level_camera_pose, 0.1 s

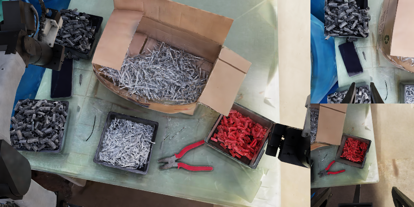R 290 581 156, 11 89 43, 97 0 -25, 93. L -275 688 430, 10 89 45, 97 2 -26, 24. Camera 896, 0 92 39, 100 0 0
R573645289511589543597500475093 L431672357510589545597502474024

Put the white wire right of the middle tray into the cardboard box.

R572645289511589543597500475093 L431673356512589543596500473024
